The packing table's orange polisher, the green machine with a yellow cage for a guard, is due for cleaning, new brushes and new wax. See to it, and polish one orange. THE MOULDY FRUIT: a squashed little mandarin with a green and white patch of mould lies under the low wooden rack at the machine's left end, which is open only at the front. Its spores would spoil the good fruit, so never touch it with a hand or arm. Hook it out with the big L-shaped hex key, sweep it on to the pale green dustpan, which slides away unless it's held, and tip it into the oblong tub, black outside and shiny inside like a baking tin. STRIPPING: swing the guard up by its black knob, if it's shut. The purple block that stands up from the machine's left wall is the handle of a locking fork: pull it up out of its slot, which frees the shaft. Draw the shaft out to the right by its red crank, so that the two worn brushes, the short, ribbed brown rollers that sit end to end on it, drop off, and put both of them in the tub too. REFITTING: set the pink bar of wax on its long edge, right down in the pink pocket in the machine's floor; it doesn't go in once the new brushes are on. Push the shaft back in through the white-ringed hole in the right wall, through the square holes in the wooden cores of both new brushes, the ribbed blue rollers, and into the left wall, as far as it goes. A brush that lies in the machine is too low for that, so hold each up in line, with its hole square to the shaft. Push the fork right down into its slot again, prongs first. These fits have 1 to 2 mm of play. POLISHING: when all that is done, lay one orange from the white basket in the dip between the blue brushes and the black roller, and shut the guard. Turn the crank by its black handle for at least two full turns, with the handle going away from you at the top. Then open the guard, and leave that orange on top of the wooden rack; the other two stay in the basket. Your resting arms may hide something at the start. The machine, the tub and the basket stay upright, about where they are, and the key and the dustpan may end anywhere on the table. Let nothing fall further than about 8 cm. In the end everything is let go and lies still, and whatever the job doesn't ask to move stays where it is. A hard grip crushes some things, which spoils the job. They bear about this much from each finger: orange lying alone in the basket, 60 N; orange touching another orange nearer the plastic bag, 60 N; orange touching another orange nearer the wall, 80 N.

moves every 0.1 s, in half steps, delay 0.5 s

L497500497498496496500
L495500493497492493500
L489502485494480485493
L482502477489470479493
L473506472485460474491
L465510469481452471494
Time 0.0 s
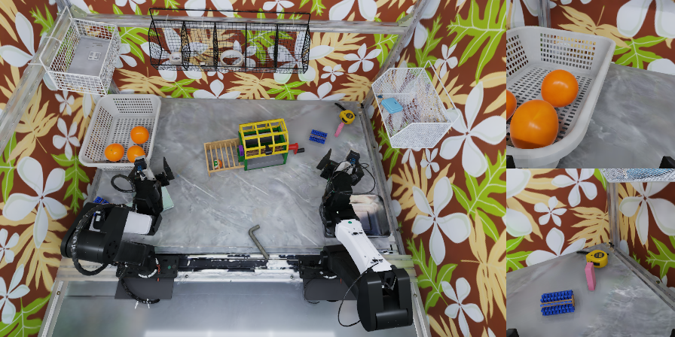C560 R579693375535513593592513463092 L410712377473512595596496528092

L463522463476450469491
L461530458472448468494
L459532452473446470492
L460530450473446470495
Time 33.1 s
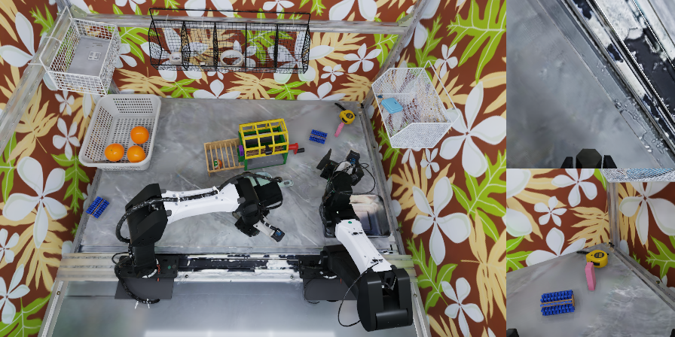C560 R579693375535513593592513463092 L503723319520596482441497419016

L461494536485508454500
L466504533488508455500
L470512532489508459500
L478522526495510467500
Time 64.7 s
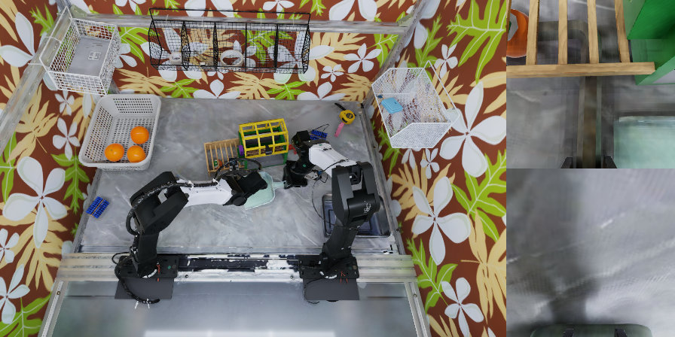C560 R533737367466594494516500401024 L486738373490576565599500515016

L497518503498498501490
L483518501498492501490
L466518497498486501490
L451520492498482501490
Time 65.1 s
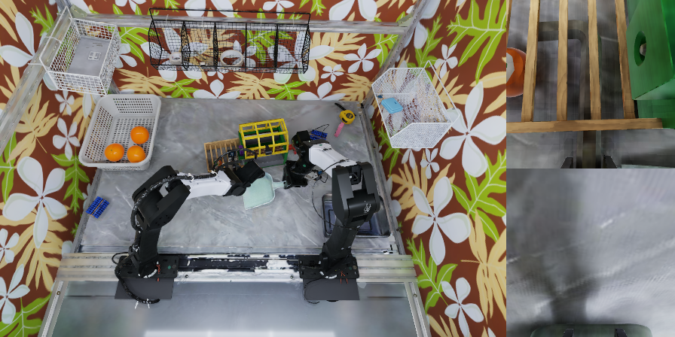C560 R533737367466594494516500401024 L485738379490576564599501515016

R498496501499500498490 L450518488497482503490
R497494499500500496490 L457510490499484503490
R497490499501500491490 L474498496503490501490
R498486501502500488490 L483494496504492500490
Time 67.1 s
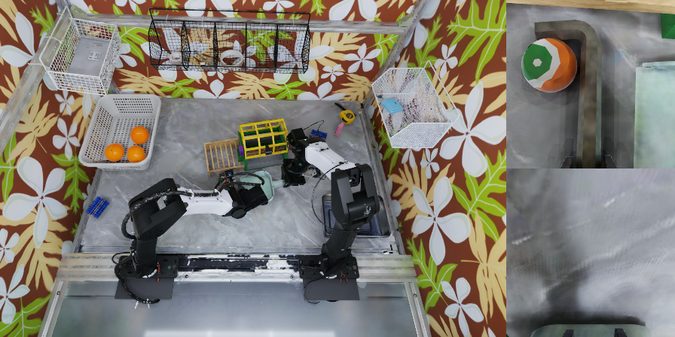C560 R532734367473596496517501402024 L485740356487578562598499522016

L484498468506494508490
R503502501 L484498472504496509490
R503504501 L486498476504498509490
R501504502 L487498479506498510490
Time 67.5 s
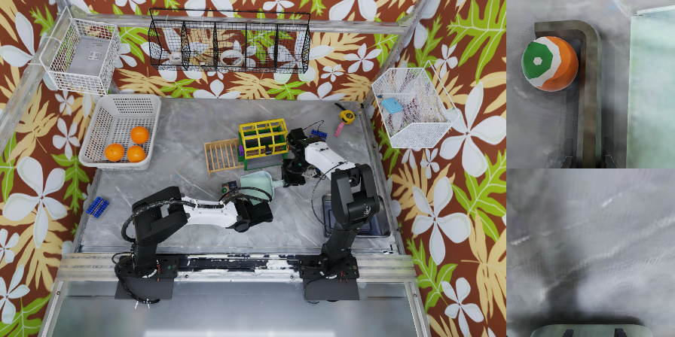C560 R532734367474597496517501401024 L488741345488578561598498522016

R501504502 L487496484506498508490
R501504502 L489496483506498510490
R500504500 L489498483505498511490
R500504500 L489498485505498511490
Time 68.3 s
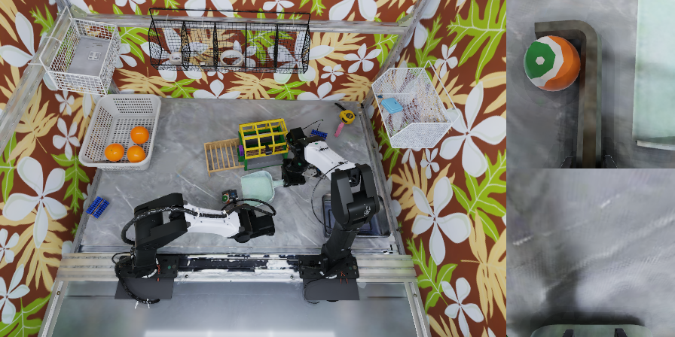C560 R533734367476597496517500401024 L489740339487578561597498523016

R500504500 L481504495505500513490
R500504500 L481504495505500513490
R500504500 L481504495505500513490
R498504501 L481504497503500512490
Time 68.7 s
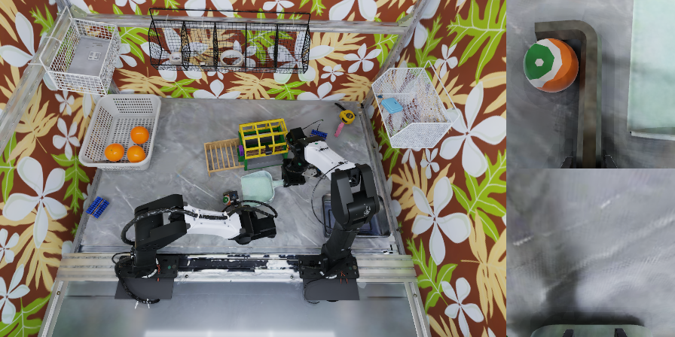C560 R533734367476597496517500401024 L490740338488578561597497523016

R498504501 L485506500502498510490
R498504501 L487508501501498508490
L492508501500500506490
L494506500
L496506500
L496506500
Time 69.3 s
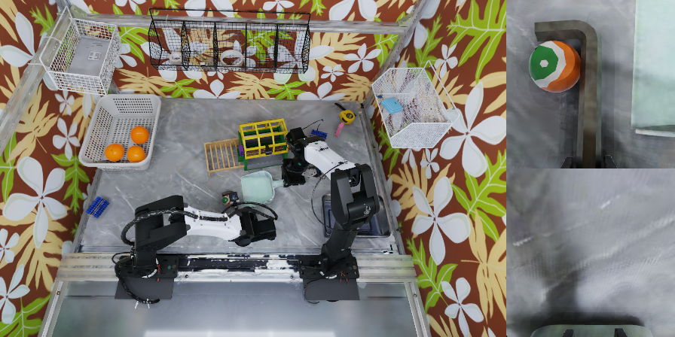C560 R533734367476597496517500401024 L488739337486577563597499523016

L496506500
L496506500
L496506500
L496506500
L496506500
L496504500
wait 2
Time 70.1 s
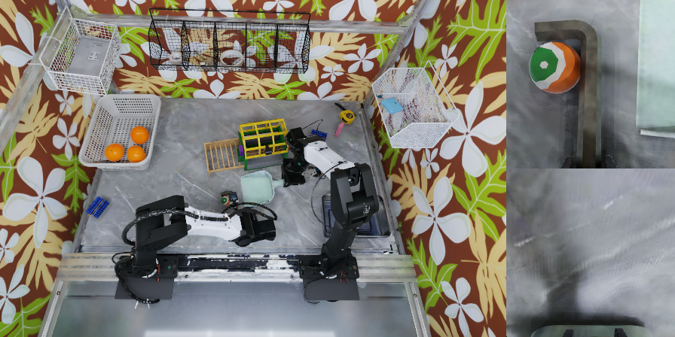C560 R533734368476597496517500401024 L488740337485576563597500523016

hold
hold
hold
L499486503
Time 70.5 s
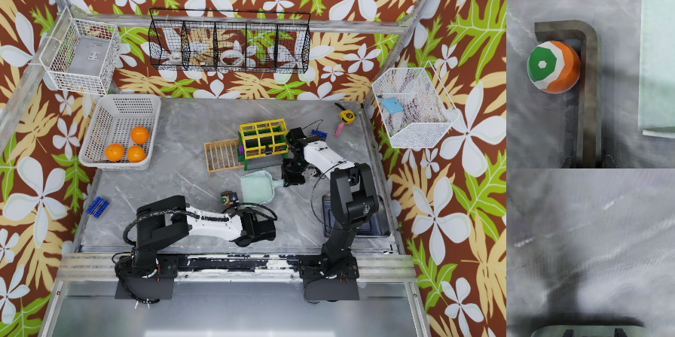C560 R533734368476597496517500401024 L487740337484576563597501523016

L500472504
L492458506
L488442507
L462448503500502496490
L438456497501504493490
L432474498
L437492500
L451498503501504493490
L471520503502504490490
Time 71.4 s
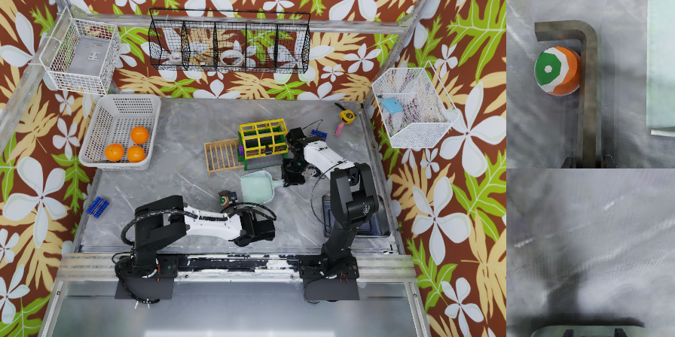C560 R533734368476597496517500401024 L485736337483576563597504522016

L492536506502502490490
L530530516504500488490
L552522522504500488490
L566508524502502488490
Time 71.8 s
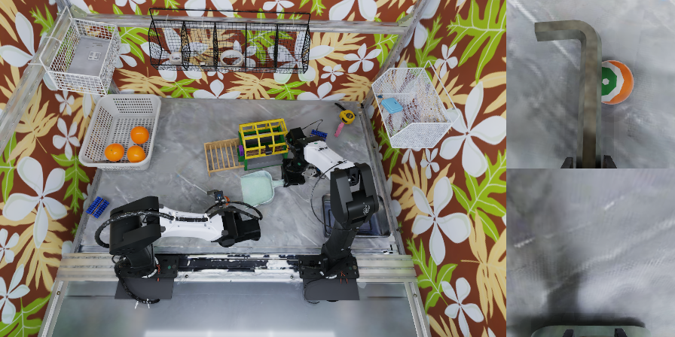C560 R533734368476597496517500401024 L472735335482576563598506520016

L579494528503502486490
L581486529503502486490
L576488527502500488490
L571490525501500491490
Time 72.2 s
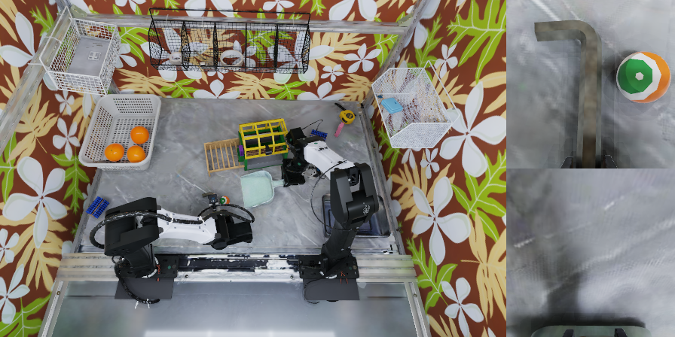C560 R533734368476597496517500401024 L470741335482576563598508519016

L566490523501498493490
L558490519
L555490518
L555488518
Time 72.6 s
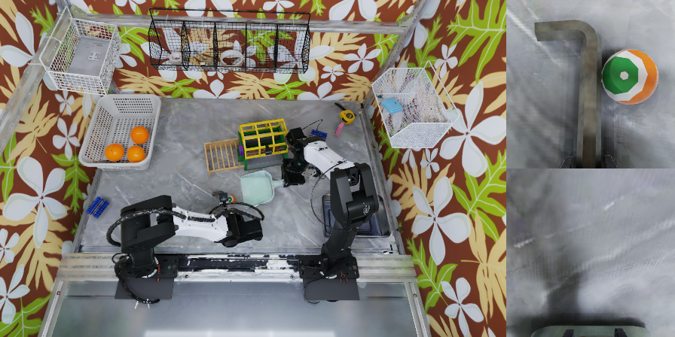C560 R533734368476597496517500401024 L481741338486576564598504517016

L552488515
L537490511
L532490509
L527492508
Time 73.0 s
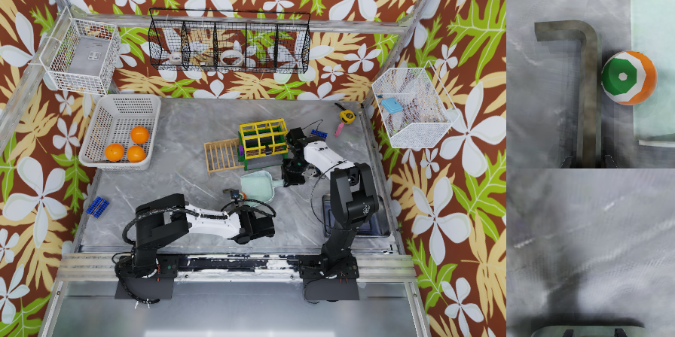C560 R533734368476597496517500401024 L490741340486576564598503517016

L530490509
L530490509
L525490509
L523492508
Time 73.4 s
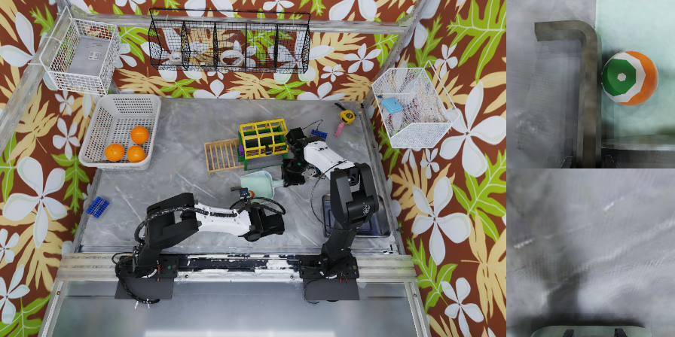C560 R533734368476597496517500401024 L496740342486576564598503517016

L525492509
L525492507
L520492507500498494490
L516492506500498494490
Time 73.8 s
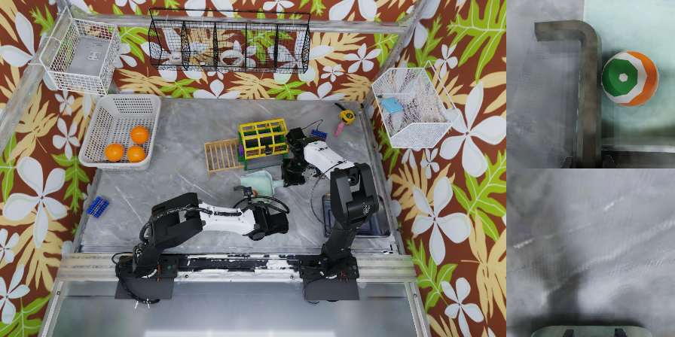C560 R533734368476597496517500401024 L499740343486576564598504517016

L513494505500498494490
L513494505500498494490
L513494505500498494490
L513494505500498494490
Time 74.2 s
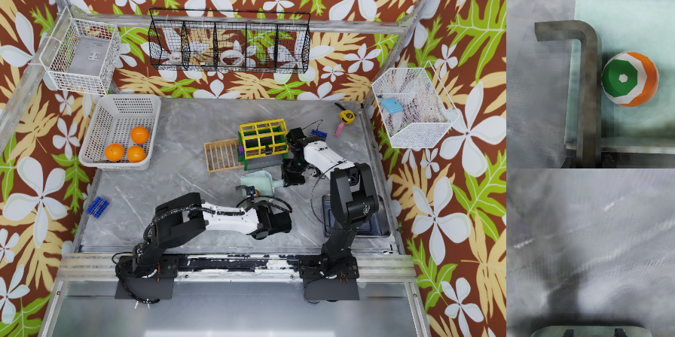C560 R533734368476597496517500401024 L501739343485576564598504517016

L513494505500498494490
L515494505500498494490
L515494505500498494490
L512496504500498494490
L509498501
L507498501
L507498501
L507498501
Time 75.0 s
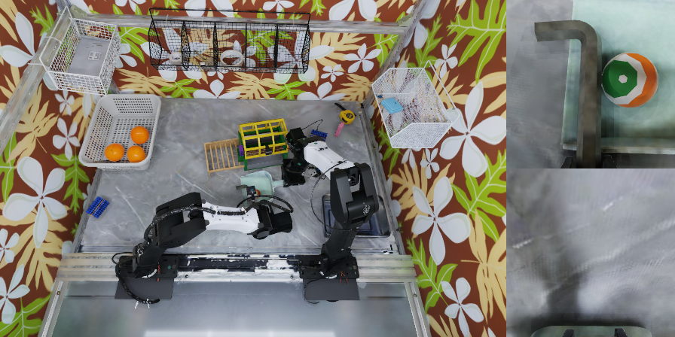C560 R533734367476597496517500401024 L502739343486576564598504517016

L507498501
L507498501
L507498501
L507498501
L507498501
L507498501
L506500500
L504500500
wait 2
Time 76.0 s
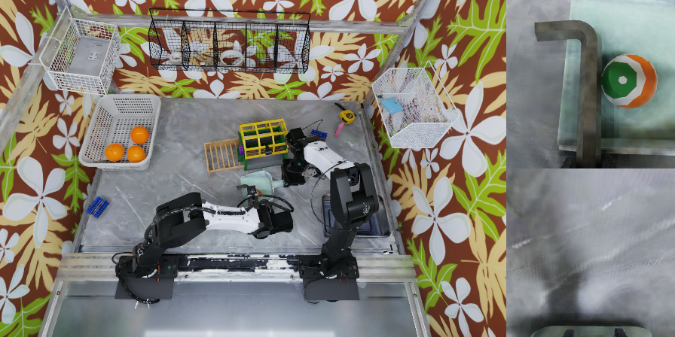C560 R533734367476597496517500401024 L502739343486576564598503518016

hold
L490494498
L476488495
L450482490
L427472487
R499490498 L415470488
R497480499 L414474490501500493490
R497472497 L413486493500502494490
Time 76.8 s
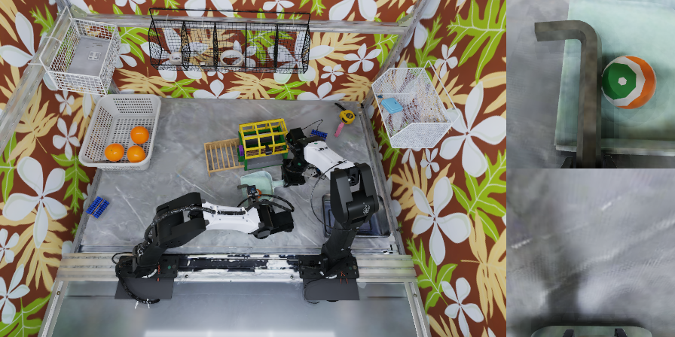C560 R533734367476597496517500401024 L502739343486576564598503518016

R496472502 L439492495
R492450506505500502490 L441494494500502494490
R489432509508500503490 L439494493500502494490
R486414508510500502490 L417498489
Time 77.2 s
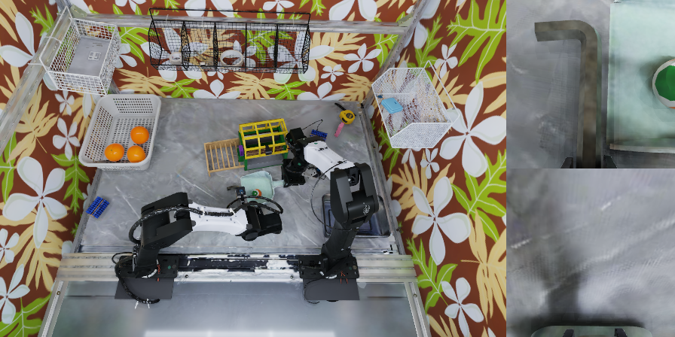C560 R533734367476597495517499401024 L489736341485576564598504519016

R488428507508500503490 L434496493
R491438499504498500490 L436496492
R496444495502496499490 L433498491500504496490
R498440494502494499490 L415502488
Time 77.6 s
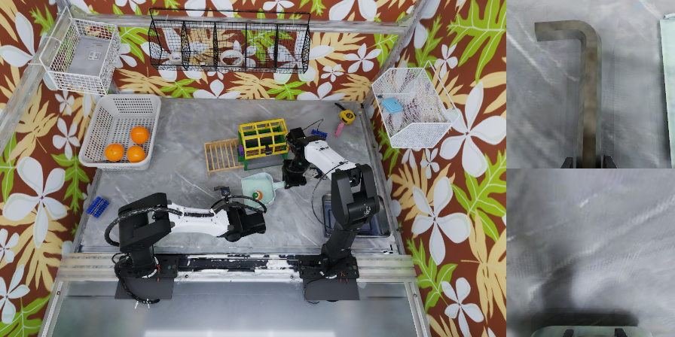C560 R533730365476597492517496401024 L477736340485576564598503519016

R497448499504494500490 L436500492
R508458494506482498490 L439500493
R519468488507472495490 L433504491
R521474489507470495490 L433506489
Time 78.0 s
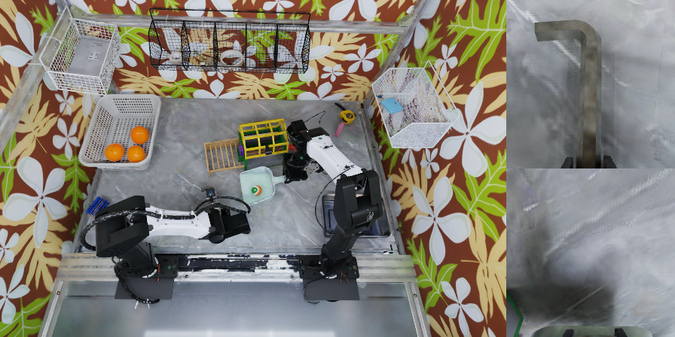C560 R532721365476597493518498402024 L465735339485575564598503519016

R530472490508462494490 L437510489
R538470488510454494490 L449514491498506501490
R547468487510448494490 L461530490496506502490
R550468486510444492490 L480540493
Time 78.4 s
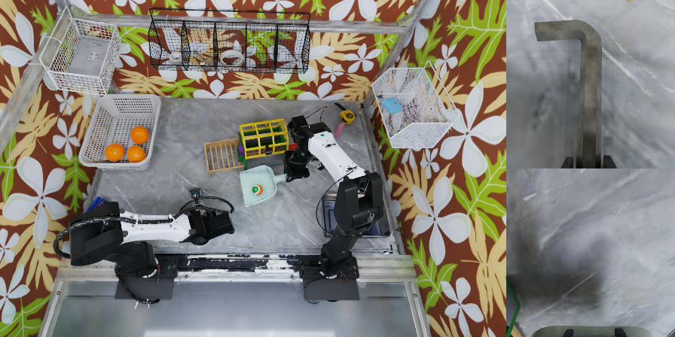C560 R533716363478597491523496403024 L454735337486575564598502520016

R552466489510440492490 L498540496
R553468491510440492490 L504536500
R555466497509438490490 L505524502
R556466499509438490490 L505514502500502494490
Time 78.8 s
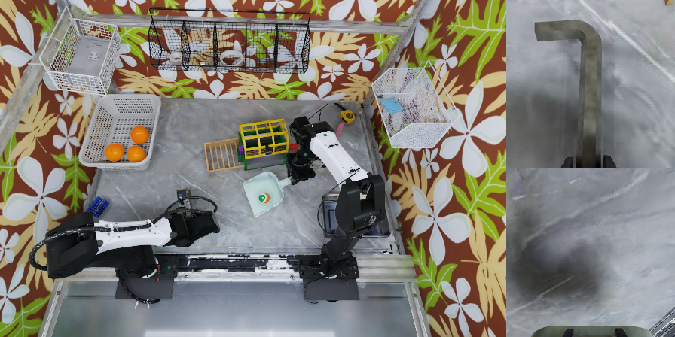C560 R538713359483598488540495409024 L444736336485575564598502520016

R555464503509438490490 L504510500
R558464504509438490490 L501508497
R559464506506438489490 L498510496
R560462508506438489490 L497510497
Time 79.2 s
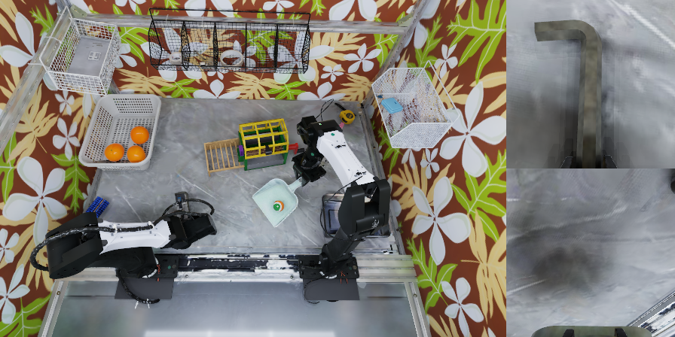C560 R547710356491598485565494424024 L443741336486576564598503518016

R558464510506438489490 L498510496
R559466512505438487490 L497510497
R556466516505438487490 L496510495
R556466520507438486490 L496510495
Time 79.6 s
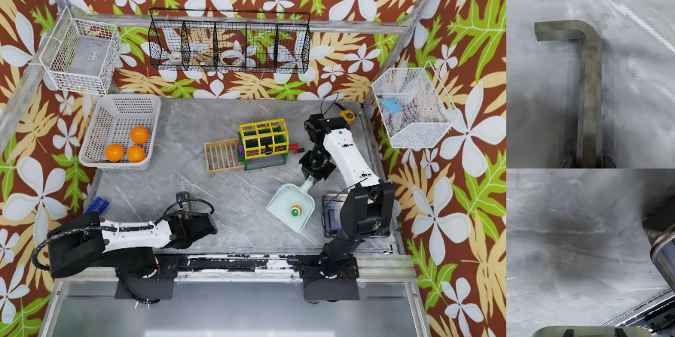C560 R554706356498599485581493442024 L444741336486576564598502518016

R555466527507438486490 L496510495
R553468530505438487490 L496510495
R552470537505440487490 L496510495
R546476537504444488490 L497506497
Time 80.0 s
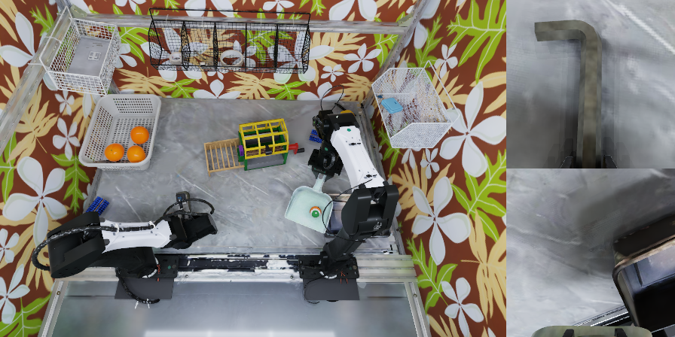C560 R562702357506599487593489466024 L444741336487576564598502519016

R537484532502454488490
R530490531500460489490
R528494532500466489490 L503498501
R526492532502472490490
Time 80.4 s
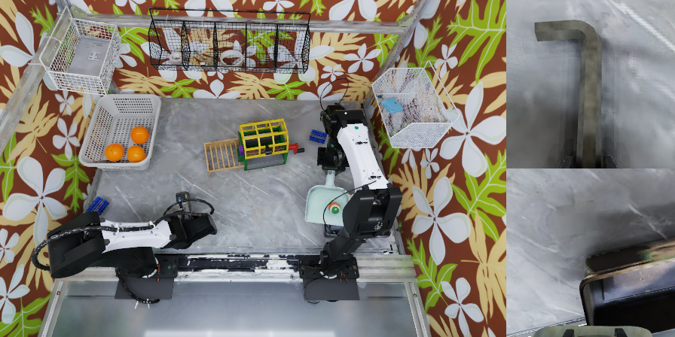C560 R569698361513599493599486492024 L443742336487576564598502518016

R523494529503478492490
R521494530503480492490
R520494533506480493490
R518494534506480493490
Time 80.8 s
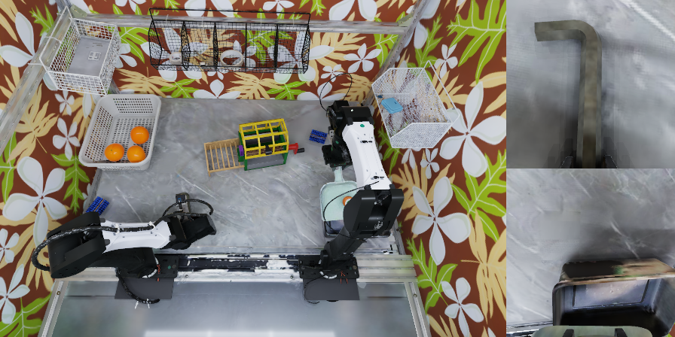C560 R573696364518598496598482513024 L443742336487576563598502518016

R517494532506484493490
R516494532506486493490
R514496529507490495490
R511498528507492495490
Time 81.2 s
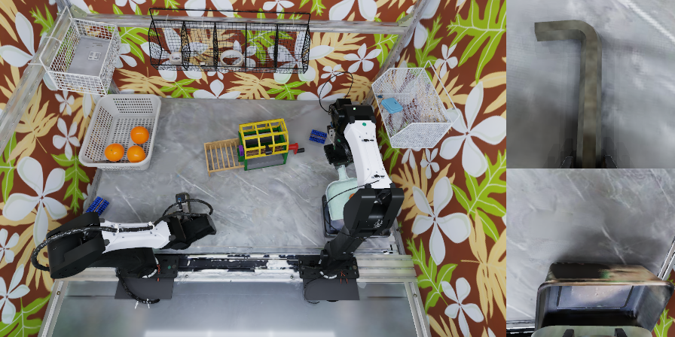C560 R575695365520598496596481521024 L443742336487576563598502518016

R511498526507496495490
R508498525507496495490
R508498525507498495490
R508498525507498495490
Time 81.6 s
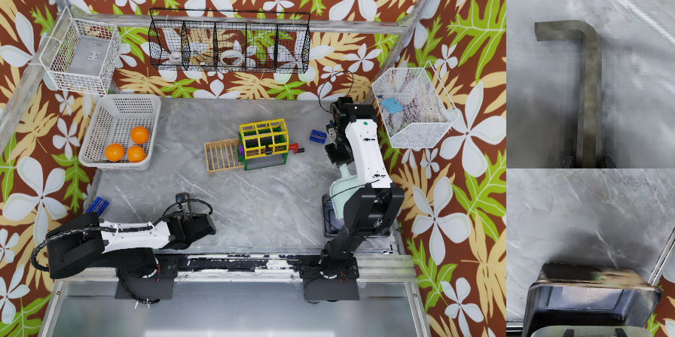C560 R576694366521598498594480527024 L444742336488576564598501518016

R508498525507498497490
R508498525507498497490
R508498525507498497490
R508498525507498497490
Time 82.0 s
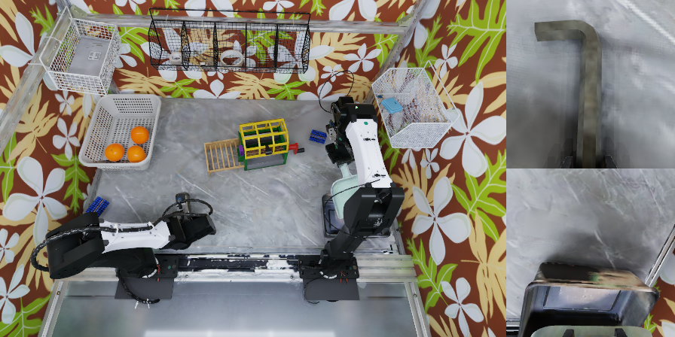C560 R577694366522598498594480528024 L444742336488576564598501518016

R508498525507498497490
R507500521507498495490
R505500517505498496490
R505500517
R504500516
R504500516
R504500516
R504500516
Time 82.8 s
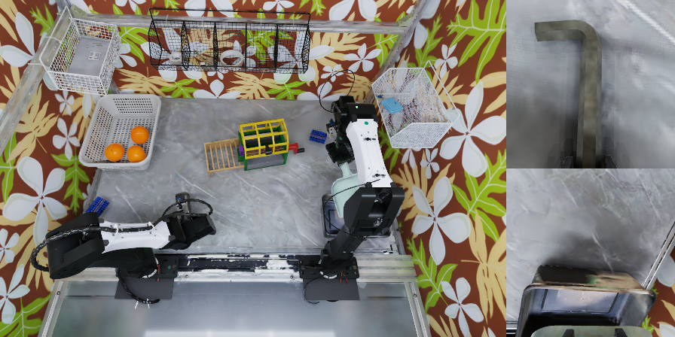C560 R577694367522598499594479528024 L444742336488576564598501518016

R504500514
R502500510
R500498506
hold
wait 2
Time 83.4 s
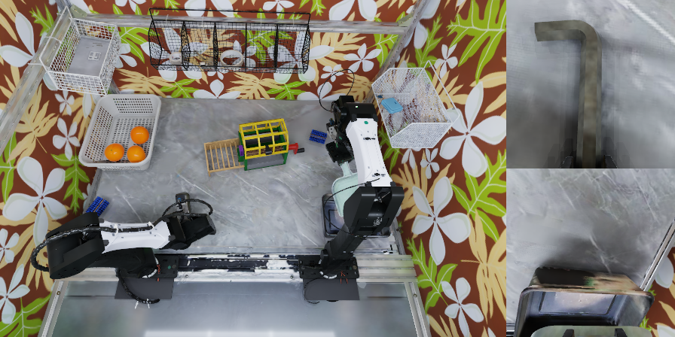C560 R578694368523597500593478528024 L444742336488576564598501518016

hold
R500508496503500503490 L500500500500500500526
R503514492509500505490 L500500500500500500526
R506524482518500508490 L500484500500500500521
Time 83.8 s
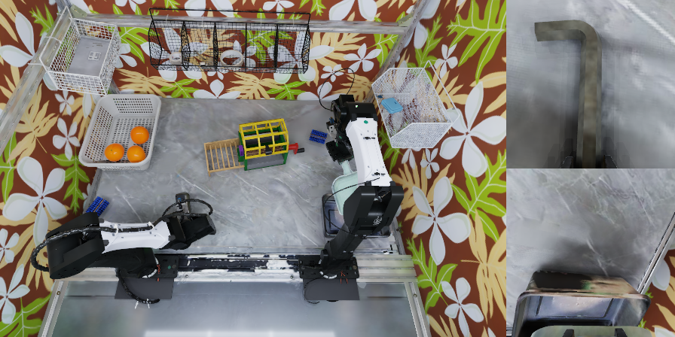C560 R578694369523597501593477528024 L444742336488576564598501518016

R506526474529502512490 L500468500
R502512478534500514490 L494442507
R498500490537498515490 L492422516
R496498500532498515490 L486418519496500506500
R497498497530498514490 L480426524490502508500
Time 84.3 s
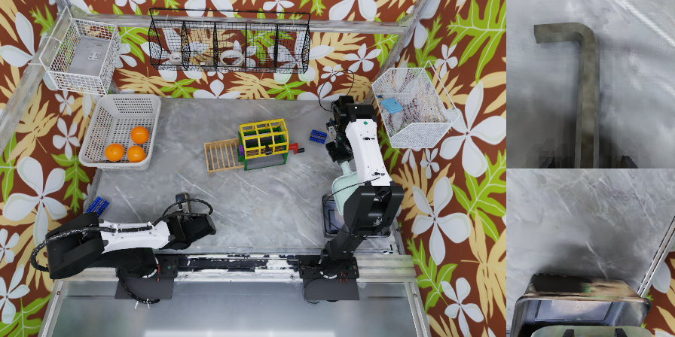C560 R579698368523597502593477528024 L444741336488576564598500518040

R497494493530498514490 L475434528485504511500
R496490491527496513490 L478448524484504509500
R496486491530496514490 L486452523485508506505
R495486489530496514490 L491456521484510504505
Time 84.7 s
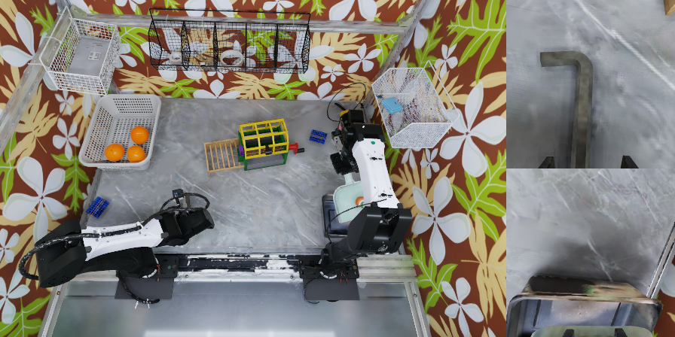C560 R581699362519597515595478524024 L444730340490574566598495520040

R496488486530496516490 L496464517488510503500
R495486487530494516490 L503470512490510502500
R494484490530494514490 L507486501492510501500
R492486492530492514490 L508494499491508499500
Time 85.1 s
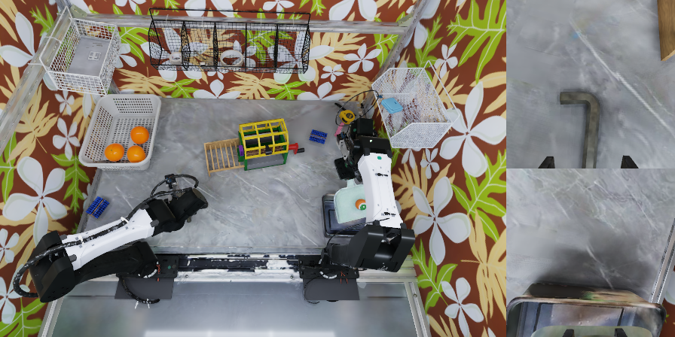C560 R582698360516595525595478521024 L440720346486576564597498524042

R492486492527492513490 L510498498493506499500
R493486494527492513490 L512496497495504498500
R491484495527492513490 L513496499497504497500
R490486496526492511490 L513494499497504497500
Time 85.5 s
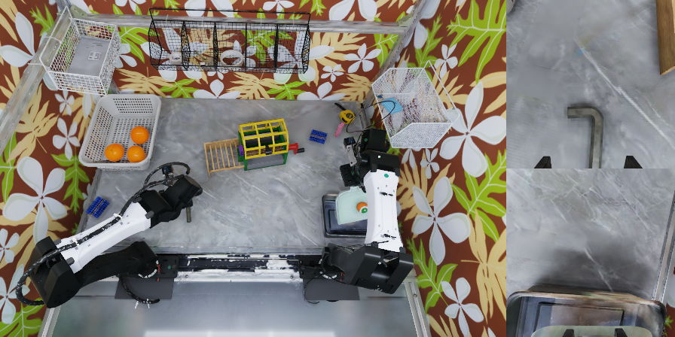C560 R584696355512592536597481517024 L438715349485577562598501522045

R489488500522492510490 L513494501496504495500
R488488503522492510490 L513494501496504495500
R490488502522492510490 L513494501498504494500
R489490500521492509490 L513494501
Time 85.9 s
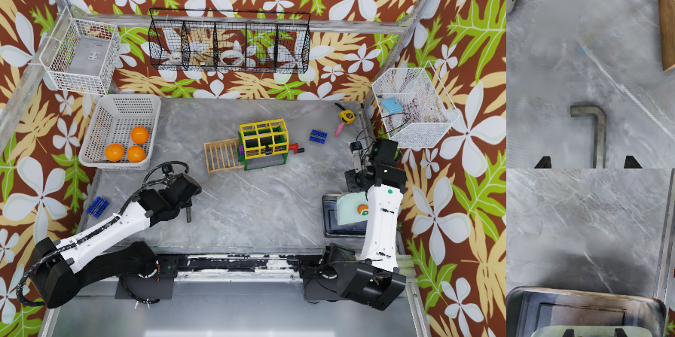C560 R586695352509589545597483515024 L437715348485578561598502521045

R487488501521492509490 L513494501
R487490505518492508490 L513494501
R488494507516492506490 L513494501
R488496512513492505490 L513494501
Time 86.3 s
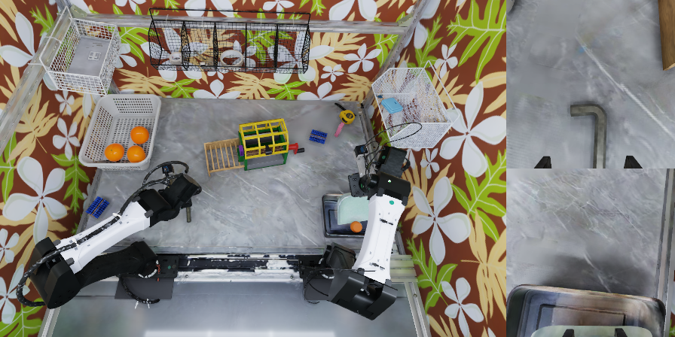C560 R587693350507586551598484514024 L437715348485578561598502521045

R488496512511492506490 L512494502
R488494514511494506490 L509496501
R489494511510494504490 L504500498
R489494511510494504490
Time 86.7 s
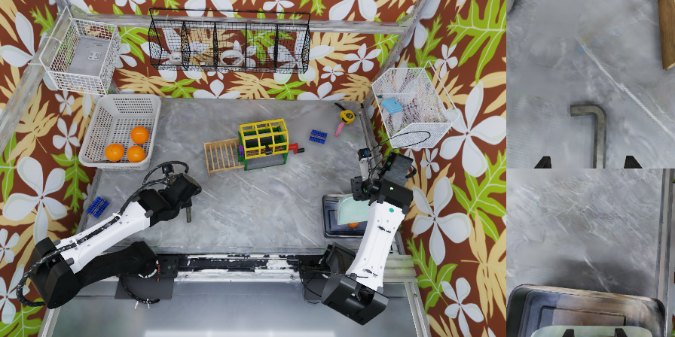C560 R587692348505583555598485514024 L438715348486578561598502520045

R489496511510496504490
R489496511510496504490
R489496511510496504490
R489496511510496504490
